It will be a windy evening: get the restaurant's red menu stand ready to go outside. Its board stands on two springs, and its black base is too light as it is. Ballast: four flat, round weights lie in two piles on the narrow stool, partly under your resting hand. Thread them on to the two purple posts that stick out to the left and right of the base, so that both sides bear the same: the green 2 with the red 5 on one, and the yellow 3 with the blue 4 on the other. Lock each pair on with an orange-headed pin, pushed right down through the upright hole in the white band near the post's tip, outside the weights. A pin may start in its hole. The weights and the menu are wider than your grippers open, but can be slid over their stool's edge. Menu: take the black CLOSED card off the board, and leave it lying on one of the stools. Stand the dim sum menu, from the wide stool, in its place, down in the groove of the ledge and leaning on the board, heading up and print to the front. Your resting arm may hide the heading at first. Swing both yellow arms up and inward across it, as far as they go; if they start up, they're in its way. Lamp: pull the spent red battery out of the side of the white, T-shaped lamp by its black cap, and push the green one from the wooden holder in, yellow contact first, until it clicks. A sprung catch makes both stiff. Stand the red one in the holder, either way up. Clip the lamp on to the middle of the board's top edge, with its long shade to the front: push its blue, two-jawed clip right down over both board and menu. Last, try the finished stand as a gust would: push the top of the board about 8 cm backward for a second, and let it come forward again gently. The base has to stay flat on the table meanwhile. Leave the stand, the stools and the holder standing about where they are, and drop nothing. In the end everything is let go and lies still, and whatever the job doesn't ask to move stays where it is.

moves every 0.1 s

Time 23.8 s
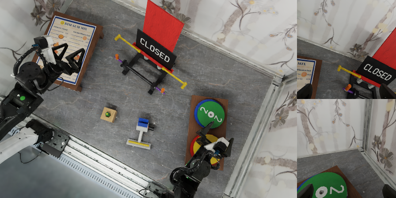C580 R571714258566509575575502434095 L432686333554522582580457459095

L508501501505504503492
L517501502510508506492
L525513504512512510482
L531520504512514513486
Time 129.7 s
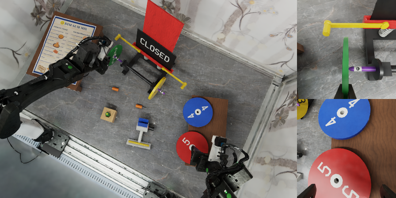C580 R553721240490581557597520489088 L454730339541576549578498437007

hold
hold
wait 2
L500501498
L501501497
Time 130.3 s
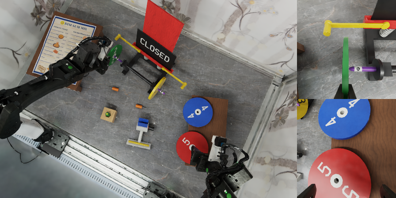C580 R553721240490581557597520489088 L454730339541577550578499438007

L503501496
L503501496
L503500497
L503500497
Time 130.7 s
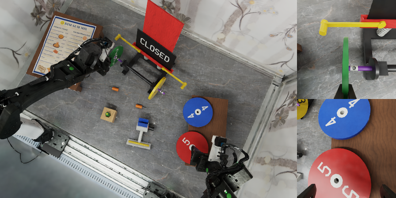C580 R553721240490581557597520489088 L455730338541577550578499438007

L503500497
L503500497
L502500498
hold
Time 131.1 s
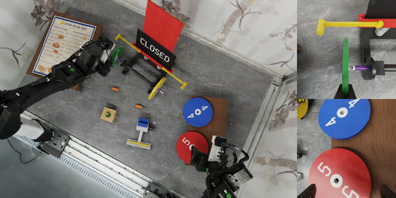C580 R553721240490581557597520489088 L456730337541577550578499438007

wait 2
L504500498
L508500494
L511500492
L511500491
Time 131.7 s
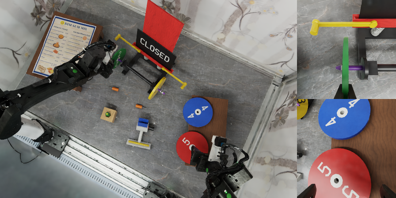C580 R553721240490581557597520489088 L459730335541577549578499437007

L509500493
L507500494
L506500496
L506500496
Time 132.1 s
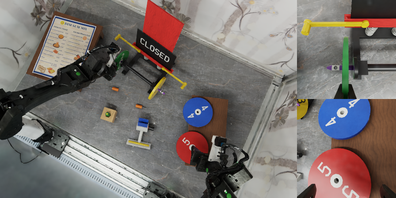C580 R553721240490581557597520489088 L462730333541577549578499437007

L506500496
L505500496
L504500497
hold
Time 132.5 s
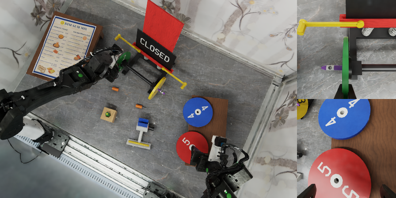C580 R553721240490581557597520489088 L464730331541577549578499438007

hold
hold
hold
L500500500500500500514
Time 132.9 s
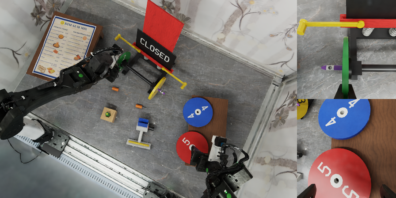C580 R553721240490581557597520489088 L464730331540577550578499438007

L500500500500500500514
L500501500500500500511
L497504498
L495507497
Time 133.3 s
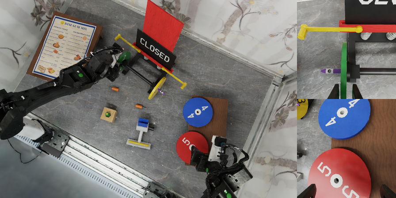C580 R553721240490581557597520489088 L465728332542575551578499438020

L495507497
L495507497
L496507497
L496507497
L496506498
L497504499
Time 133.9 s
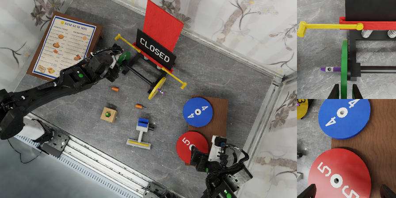C580 R553721240490581557597520489088 L464729331541576550578499438020

L498502499
L498502499
L498502499
L499501500
hold
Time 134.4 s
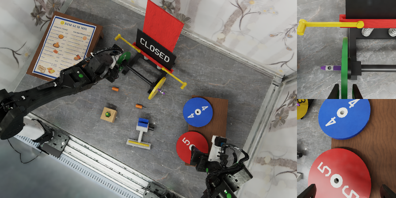C580 R553721240490581557597520489088 L464730331541577550578499438020

hold
hold
hold
hold
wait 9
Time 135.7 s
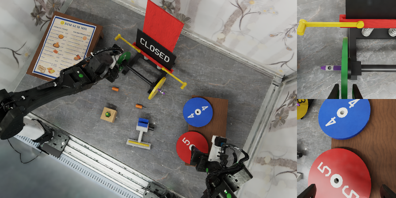C580 R553721240490581557597520489088 L464730331540577550578499438020

hold
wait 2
L494494492498500500500
L488487484497499501500
L493473474496498494500
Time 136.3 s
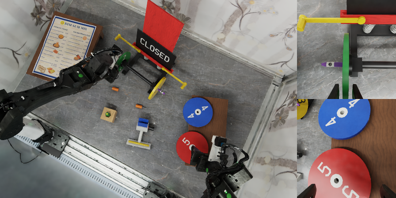C580 R553721240490581557597520489088 L463729329539578548579499439020

L500457467497498486500
L512465461495499480506
L518485457491499480506
L517503465489500485500
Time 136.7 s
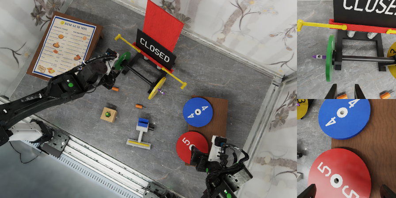C580 R553721240490581557597520489088 L466720319550573546578485440025

L521506466489500484500
L524499466489499481500
L523496469491499482500
L526492466491500480508
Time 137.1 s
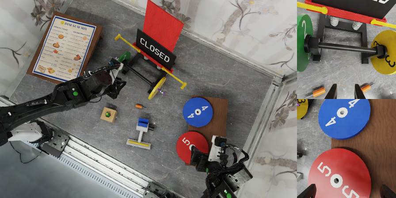C580 R553721240490581557597520489088 L472723309558572538576469442027

L527489466491500479508
L525489467491500480505
L527488466490500480505
L528487465489500479505
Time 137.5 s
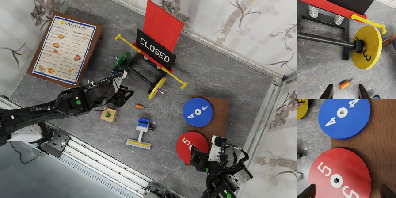C580 R553721240490581557597520489088 L480723298568565532570454446036

L525489468489500481500
L526490467488500481500
L527491466487500481500
L525494469488500483500
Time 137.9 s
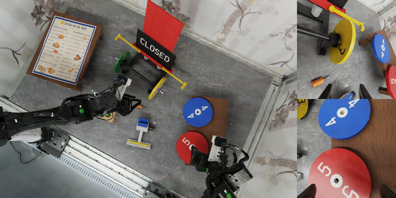C580 R553721240490581557597520489088 L488721288579557525561437451038

L525496467487500484508
L526495467486500483508
L524494469487500484505
L523494468486500483505
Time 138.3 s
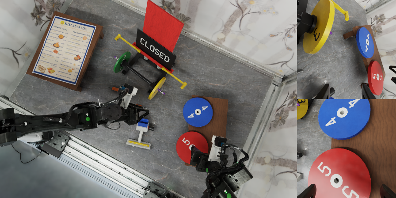C580 R553721240490581557597520489088 L496721277585549518552424460047

L524493467485499482505
L521493471487499484500
L520494469487499483505
L519493468486498482505
